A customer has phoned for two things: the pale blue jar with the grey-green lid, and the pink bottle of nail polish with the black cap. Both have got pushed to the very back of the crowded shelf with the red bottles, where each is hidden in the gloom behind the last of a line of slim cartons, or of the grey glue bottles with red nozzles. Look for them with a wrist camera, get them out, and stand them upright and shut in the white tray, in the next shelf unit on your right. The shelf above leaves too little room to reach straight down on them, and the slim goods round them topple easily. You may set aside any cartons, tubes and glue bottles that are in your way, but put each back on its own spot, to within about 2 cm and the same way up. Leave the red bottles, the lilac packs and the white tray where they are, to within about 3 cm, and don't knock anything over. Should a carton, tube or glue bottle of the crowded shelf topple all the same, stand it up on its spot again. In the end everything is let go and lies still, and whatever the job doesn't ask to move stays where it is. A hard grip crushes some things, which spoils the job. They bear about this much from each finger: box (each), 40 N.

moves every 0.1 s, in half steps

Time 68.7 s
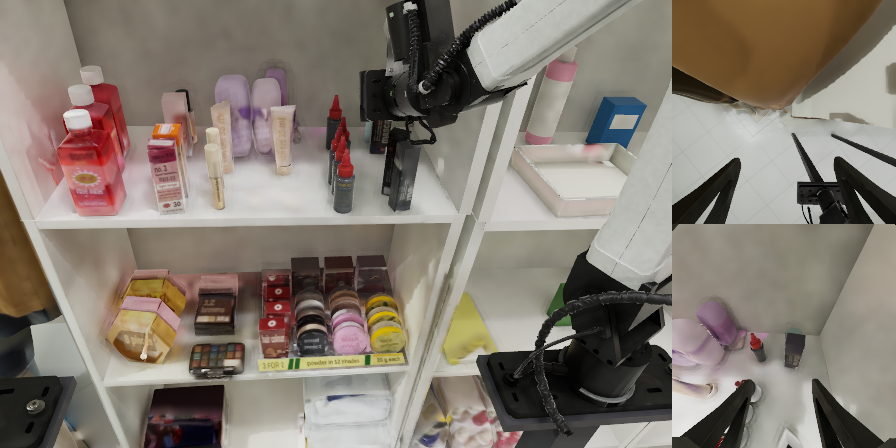C537 R521573426485544589599500517062 L365534369497589545599497512094

R514526531486500503500
R511528528484500502500
R510530523482500502500
R510532519483502500500
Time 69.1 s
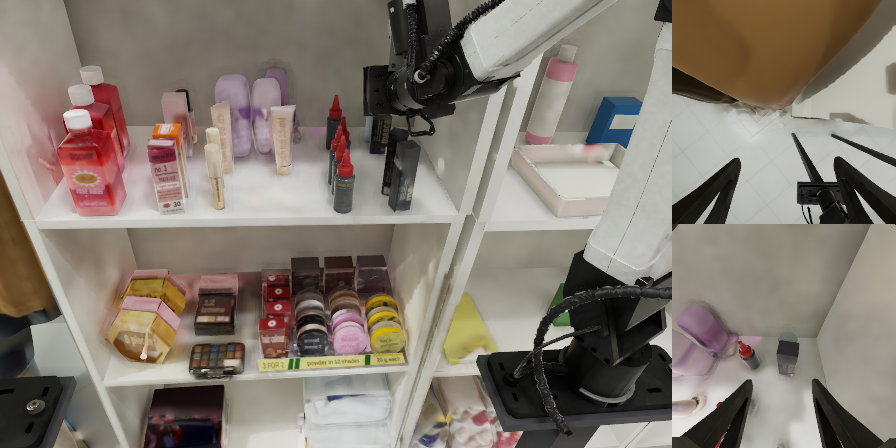C537 R523574431487546588599501514062 L365534369497589545599497512094

R509530514483500500500
R509528514483502500500
R510526508485500501500
R504524506486500503500
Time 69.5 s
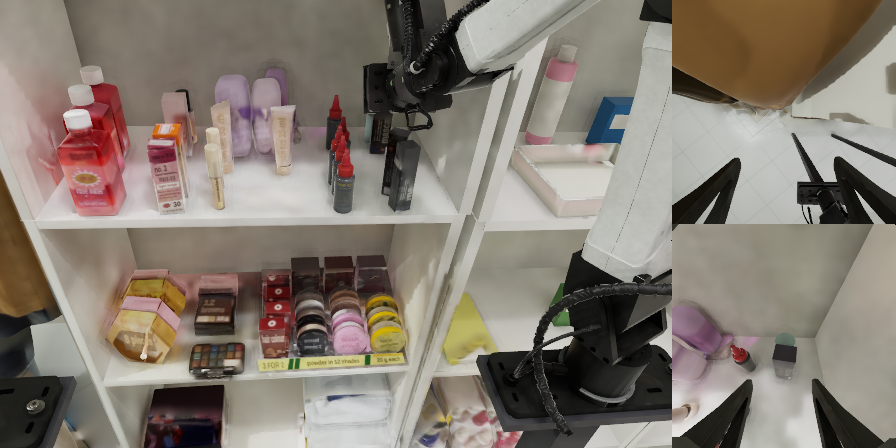C537 R523575434489549587599499513062 L365534369497589545599497512094

R500526506486498503500
R500524506486498503500
R500520506489498502500
R500516506490498503500
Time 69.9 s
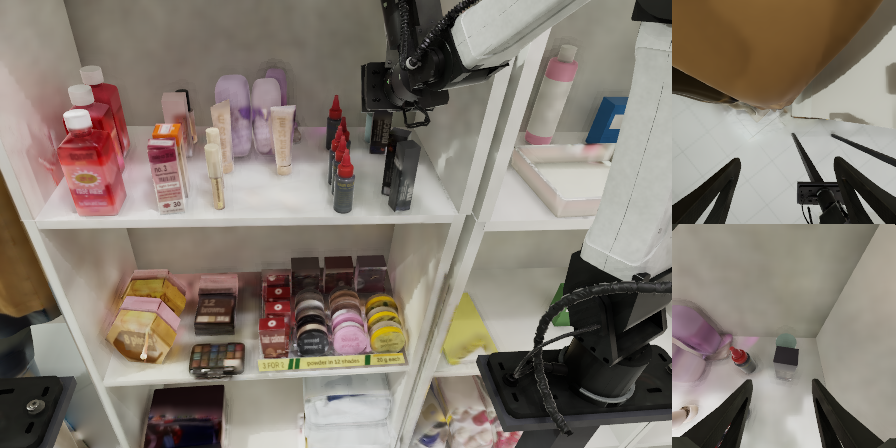C537 R523576435490550586599499512062 L365534369497589545599497512094

R500516504490498503500
R502518501490498505500
R504520500490498503500
R505520498490498503500
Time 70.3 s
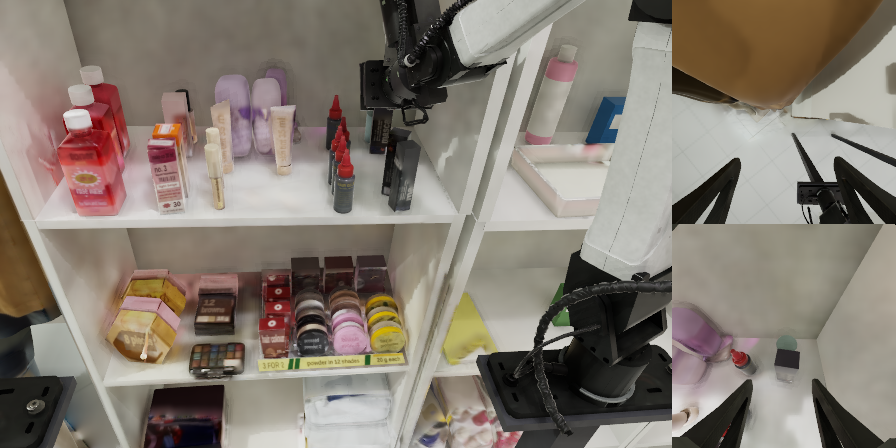C537 R522575436490550586599499512062 L365534369497589545599497512094

R505520498490498503500
R504520500490498503500
R503518499492498503500
R501512498494498504500
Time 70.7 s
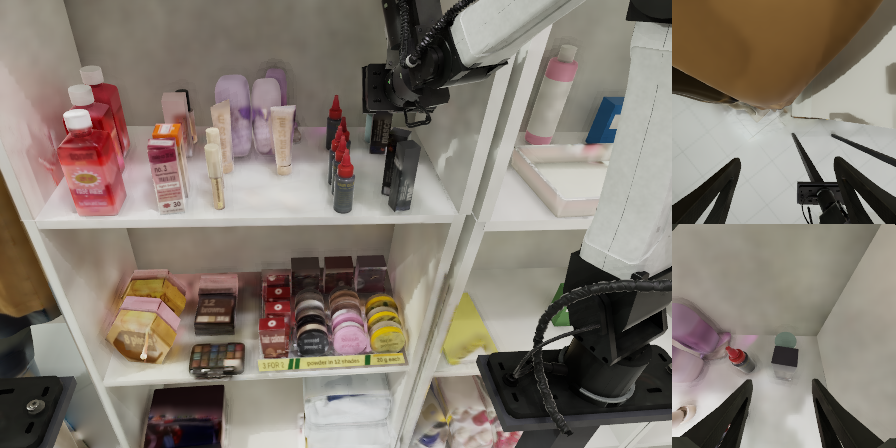C537 R523577436489553584599500513062 L365534369497589545599497512094

R499504497
hold
hold
hold
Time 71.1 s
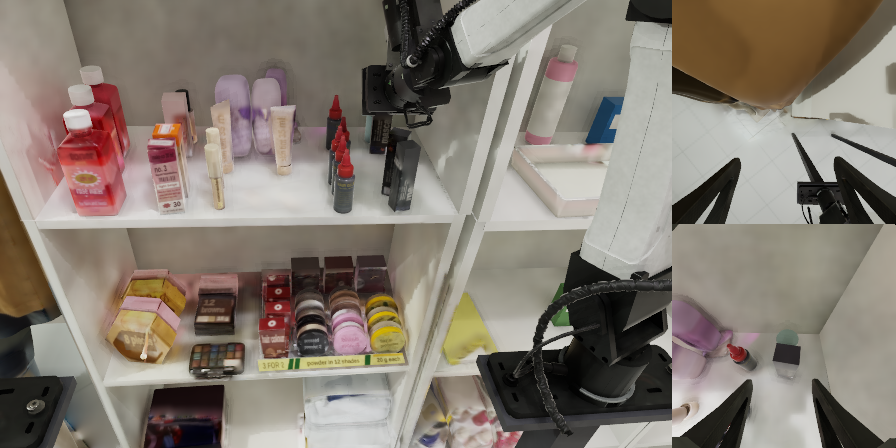C537 R523578436488554583599502514062 L365534369497589545599497512094

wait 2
R501504513496504499500
R503512527491506501500
R500518539494502500500
R498528538
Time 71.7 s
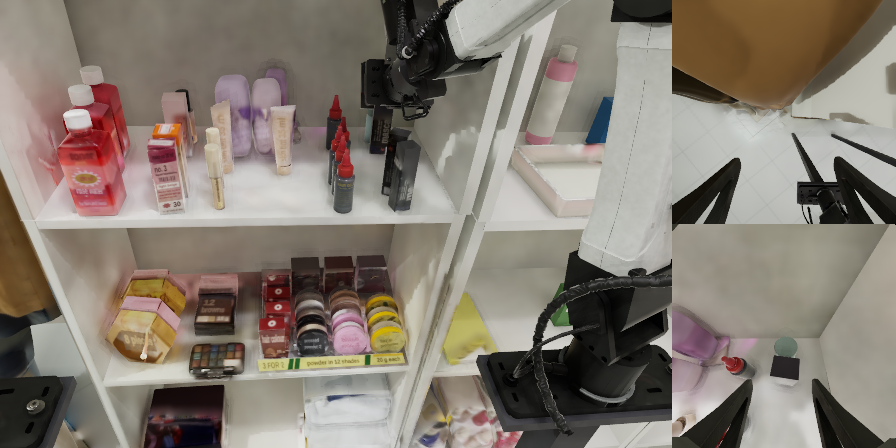C537 R523579440489555583599503511062 L365534369497589545599497512094

R499536530494498498500
R496534526
R497526525
R497520525501498498500
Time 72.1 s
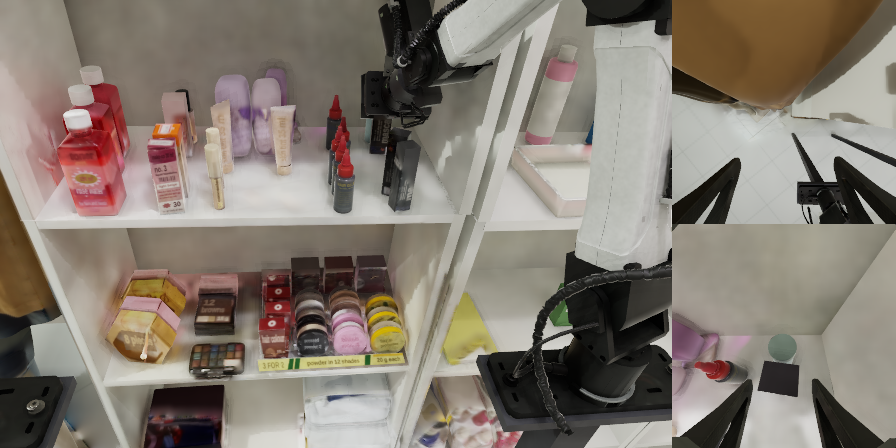C537 R524585444490559580599503511062 L365534369497589545599497512094

R494512521
R493506519503498497500
R492500514505498498495
R493496512504498500495
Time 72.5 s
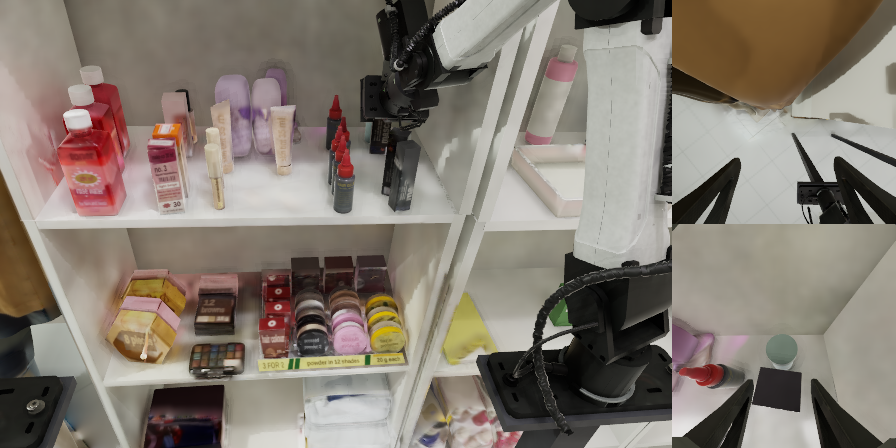C537 R523587445490560579599502511059 L365534369497589545599497512094

R495496509504498500491
R495496509504498500491
R495498509505498498491
R495498509505498498491
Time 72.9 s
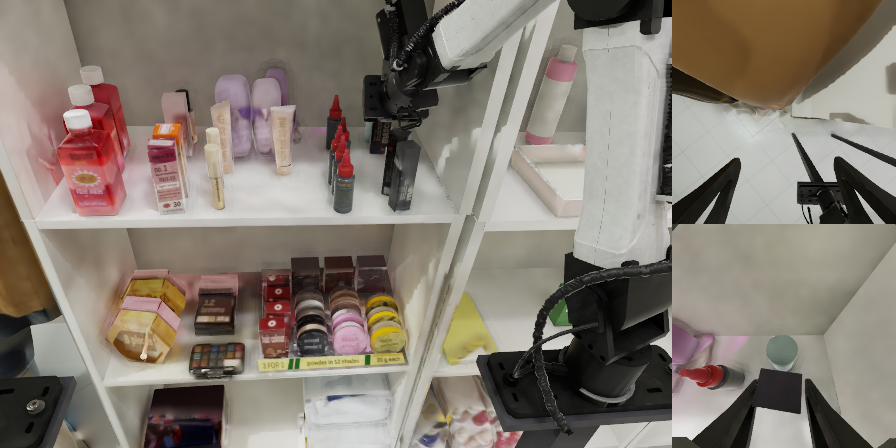C537 R523587445490560579599502511046 L365534369497589545599497512094

R495496507504498500491
R495492507504498500491
R495490507504498500491
R496492505504498500491
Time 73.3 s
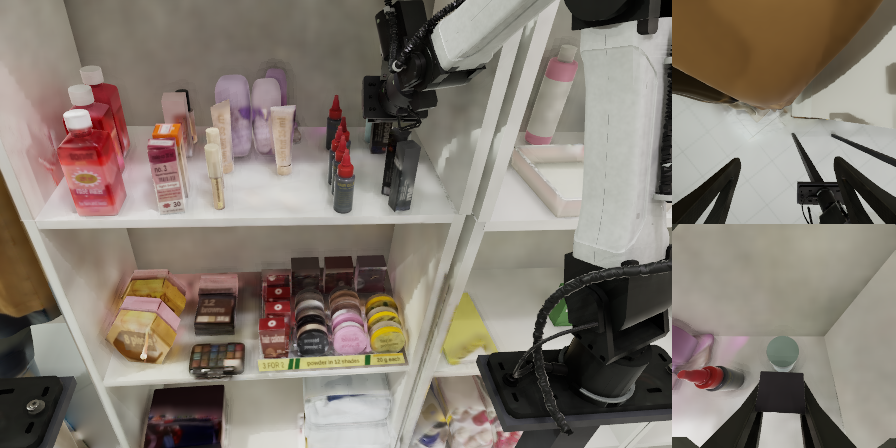C537 R523587446490559580599502511034 L365534369497589545599497512094

R497494503502500501491
R497496501502500501491
R497496501502500501491
R499496502502500501491
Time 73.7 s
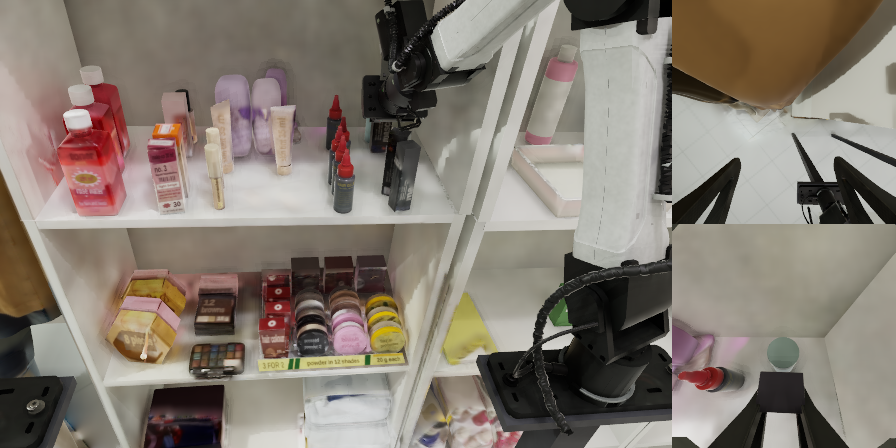C537 R523587446490559580599501512027 L365534369497589545599497512094

R499496502502500501495
R500498500500500500495
R503470499504502501495
R505442498507504503506
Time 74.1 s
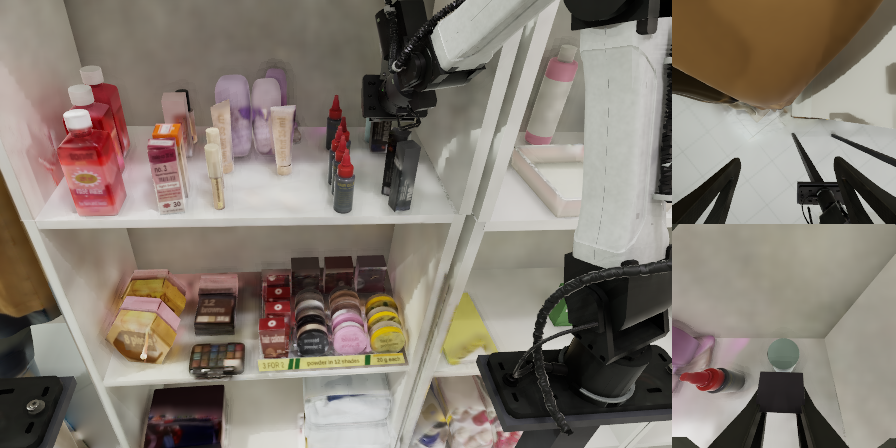C537 R523587446490558580599501512027 L365534369497589545599497512094

R504442491507504503500
R502446484508504501500
R505454476506504500500
R504466472504504500500
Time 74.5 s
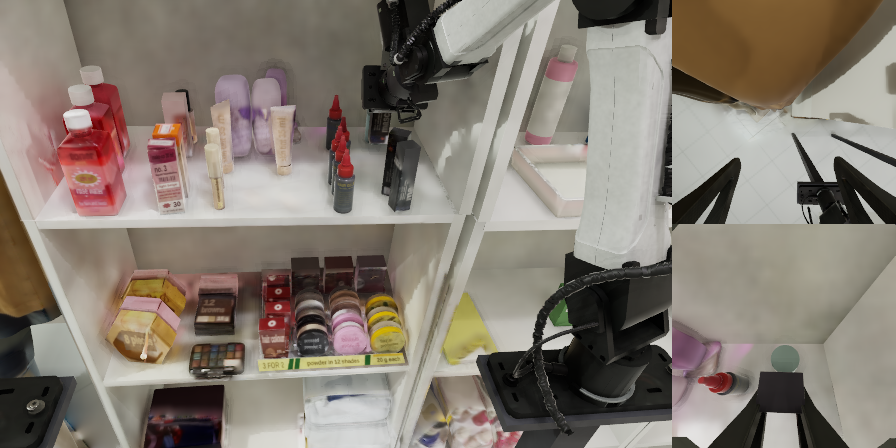C537 R522582447488556582599503512027 L365534369497589545599497512094

R505476465503504499500
R508486467501506496500
R512488468501506498500
R513486471503506499500
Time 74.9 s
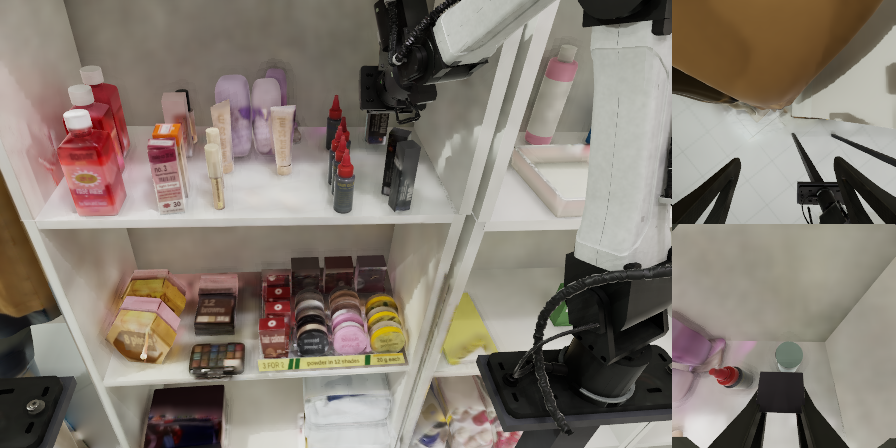C537 R521582444488556582599502513027 L365534369497589545599497512094

R514484473503506499500
R512480479504506500500
R511476483506506500500
R510476485506506500500
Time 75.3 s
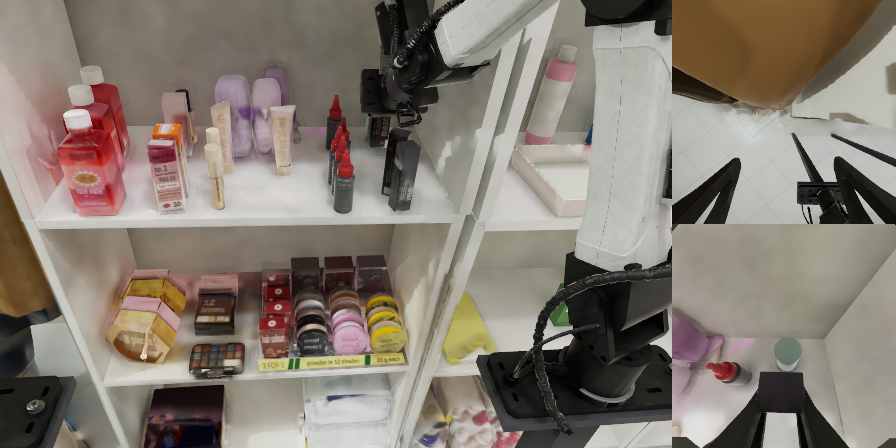C537 R522583444489557582599502513027 L365534369497589545599497512094

R510476485504506500500
R510474485504506500500
R509476488504506501500
R508488490
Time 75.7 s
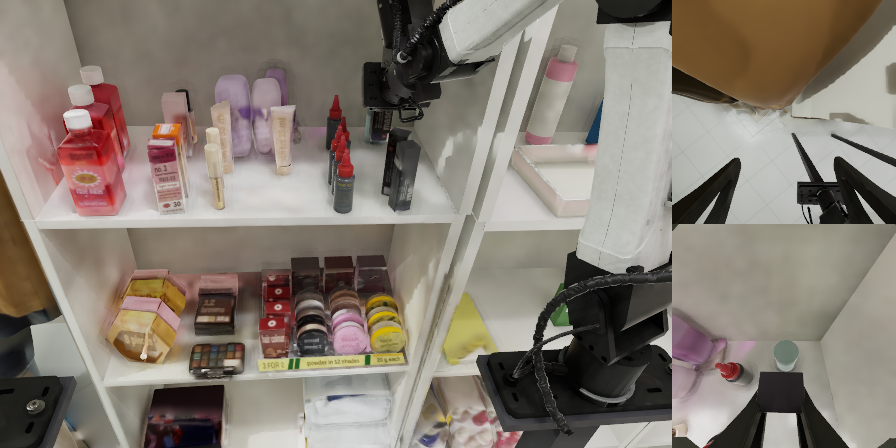C537 R522579442490554584599502511027 L365534369497589545599497512094

R507504494
R504514495
R501512496
R499510497
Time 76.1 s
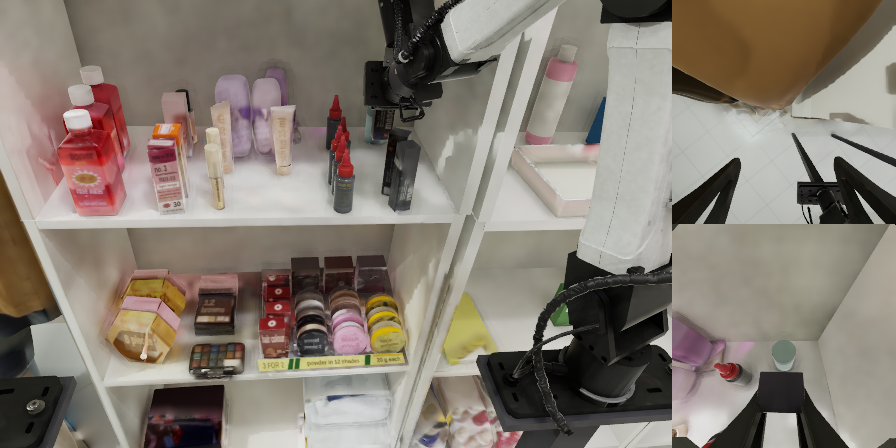C537 R523579442491554584600502510027 L365534369497589545599497512094

R499508497
R499510497
R501510498
R501508498
R501508498
R501508498
R501508498
R500506500
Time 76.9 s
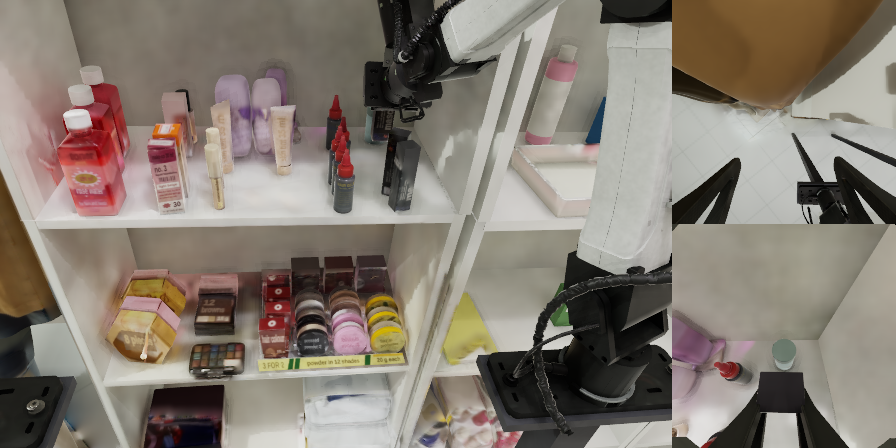C537 R523579442491554584600502510027 L365534369497589545599497512094

R500506500
R500504500
R500504500
hold
R498488493508502501500
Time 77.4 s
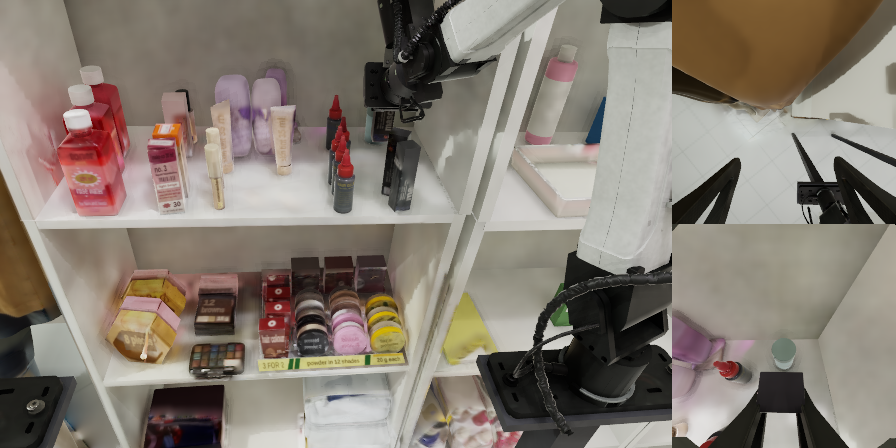C537 R523579442491554583600502510027 L365534369497589545599497512094

R499472487519504501500
R502444479533508502500
R503402482552510505500
R502368477565512510500
